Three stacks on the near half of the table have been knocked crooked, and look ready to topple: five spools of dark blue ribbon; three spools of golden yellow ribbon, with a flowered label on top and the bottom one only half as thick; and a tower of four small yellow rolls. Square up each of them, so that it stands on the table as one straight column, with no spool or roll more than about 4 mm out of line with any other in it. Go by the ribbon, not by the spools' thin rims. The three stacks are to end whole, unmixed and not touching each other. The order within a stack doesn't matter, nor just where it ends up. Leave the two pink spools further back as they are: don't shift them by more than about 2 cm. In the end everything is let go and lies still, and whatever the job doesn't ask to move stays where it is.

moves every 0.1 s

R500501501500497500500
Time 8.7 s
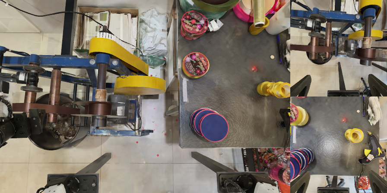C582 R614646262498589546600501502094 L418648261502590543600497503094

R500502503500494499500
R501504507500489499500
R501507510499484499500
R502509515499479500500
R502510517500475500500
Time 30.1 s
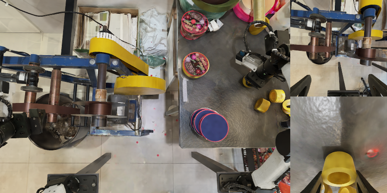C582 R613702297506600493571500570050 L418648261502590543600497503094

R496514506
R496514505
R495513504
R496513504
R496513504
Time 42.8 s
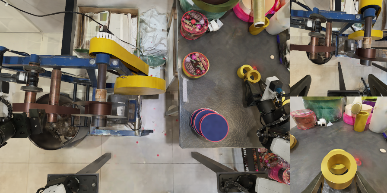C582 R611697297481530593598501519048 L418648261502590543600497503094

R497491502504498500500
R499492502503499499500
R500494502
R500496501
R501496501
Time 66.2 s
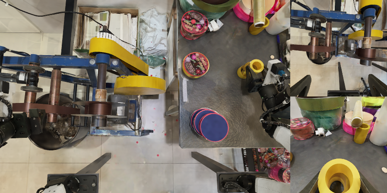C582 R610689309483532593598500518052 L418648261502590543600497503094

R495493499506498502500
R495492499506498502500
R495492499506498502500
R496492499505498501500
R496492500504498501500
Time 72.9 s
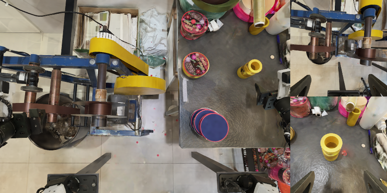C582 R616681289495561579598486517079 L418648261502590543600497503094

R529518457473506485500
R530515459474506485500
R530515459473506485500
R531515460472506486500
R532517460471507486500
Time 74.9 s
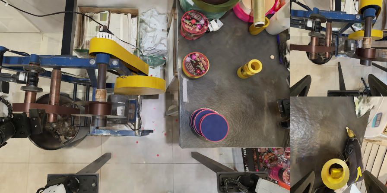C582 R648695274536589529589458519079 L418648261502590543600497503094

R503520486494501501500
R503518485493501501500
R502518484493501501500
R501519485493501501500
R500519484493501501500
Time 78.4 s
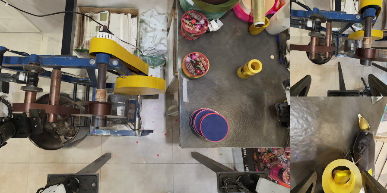C582 R649703270535591522590461521069 L418648261502590543600497503094

R501498501501500500492
R501498501
R500498501
R500498501
R500499501501500500485
R500499501500500500485
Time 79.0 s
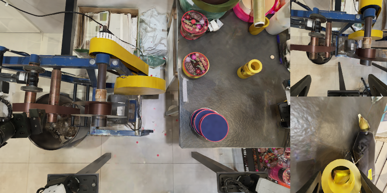C582 R649703270535591522590461521058 L418648261502590543600497503094

R500499501500500500492
hold
hold
hold
R500499501500500500494
R500499501500500500494
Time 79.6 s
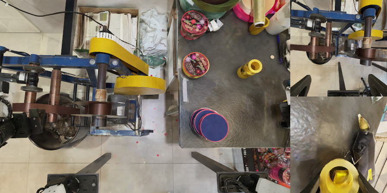C582 R649703270535591522590460521050 L418648261502590543600497503094

R498497499499500501495
R497495497498501501506
R493486496
R489479496
R488474498
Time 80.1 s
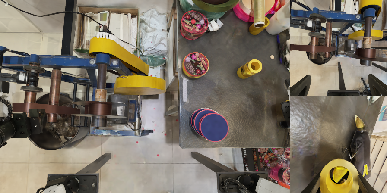C582 R648698270534591521590461521049 L418648261502590543600497503094

R488474499500503501500
R489478504502503502500
R488481508504502503500
R482479517509502505500
R476474526514502508500
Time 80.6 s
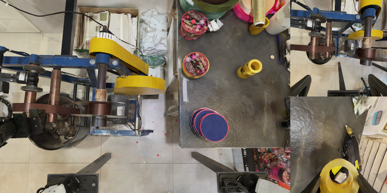C582 R646689273535591525590461519049 L418648261502590543600497503094

R468469535518502512500
R463467540521502515500
R460470539520501517500
R460475536519501518500
R464479532516500517500
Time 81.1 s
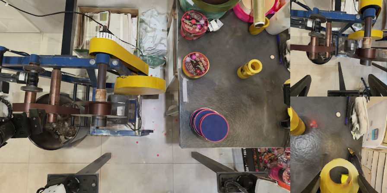C582 R635678285525587543594468511049 L418648261502590543600497503094

R463480532516500517500
R461479536516499518500
R461481536515499517500
R459484538515498518500
R457489539513498518500
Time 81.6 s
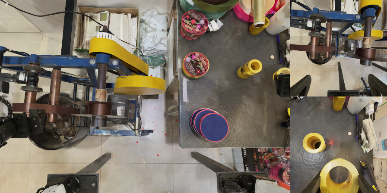C582 R623670294511583555598482507049 L418648261502590543600497503094

R463495535511498516500
R465501535509498515500
R468504534508498514500
R474504530507498512500
R479508527507498509500
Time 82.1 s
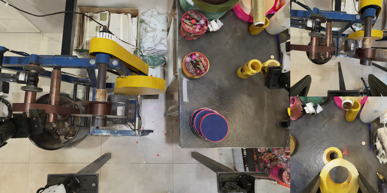C582 R612670301499580561600495508049 L418648261502590543600497503094

R483511525506498507500
R486511522505498506500
R487518518503497505500
R489522514502498505500
R490523513502498504500
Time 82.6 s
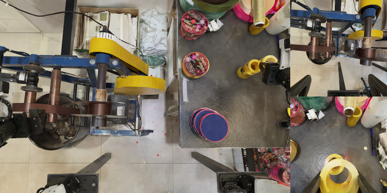C582 R611671305498577564600496508049 L418648261502590543600497503094

R490525511501498504500
R489524511501498504500
R489524510501498504500
R489521510501498504500
R490520509500498504500
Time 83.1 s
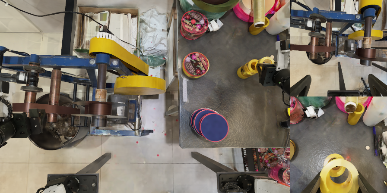C582 R611674305498577564600496508049 L418648261502590543600497503094

R490519508500498504500
R490519508500498504500
R490519508500498504500
R490517508500498504500
R490517508500498504500
R490517508500498504500
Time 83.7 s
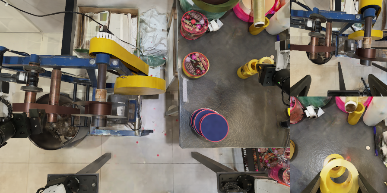C582 R611675305498577564600496508049 L418648261502590543600497503094

R490517508500498504500
R491514507500498504500
R494506505501499503500
R497499504
R499496503
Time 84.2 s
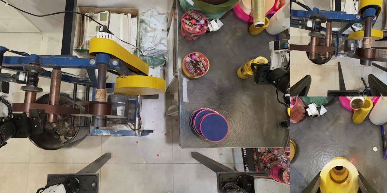C582 R609680307494577563600500509049 L418648261502590543600497503094

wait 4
R501500499
R501501499
R501502500
R501504500
R501506500
R501508500
R501507500
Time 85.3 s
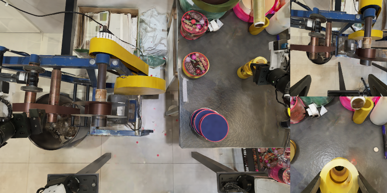C582 R608680307494577563600500510049 L418648261502590543600497503094

R501505501
R501503501
R501503501
R501503501
R501502501
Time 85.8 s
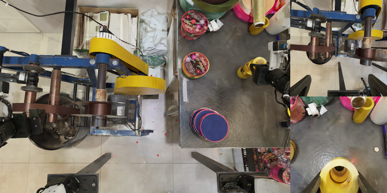C582 R608681307494577564600500510049 L418648261502590543600497503094

R501502501
R501502500
R501502500
R501502500
hold
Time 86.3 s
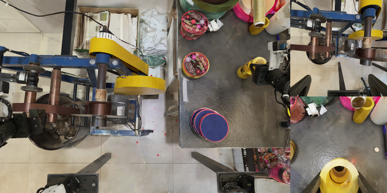C582 R608681307494577564600500510049 L418648261502590543600497503094

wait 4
R501501500
R501502500
R500502500
R500502500
R501503500
R500503500
R500503499499500500514
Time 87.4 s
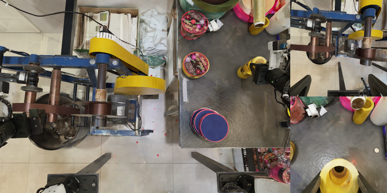C582 R608681308494576564600500510052 L418648261502590543600497503094

R500503499499500500505
R500502498499500500512
R500500498500500500508
R500495494499500500520
R500491490498500500514
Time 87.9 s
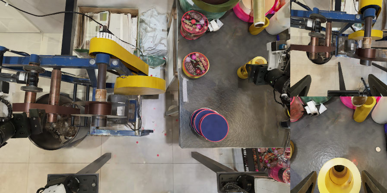C582 R608683307494577563600500510072 L418648261502590543600497503094

R502480485498500500507
R503469481
R502460480499503499500
R500451482501505498500
R492452483501509499500
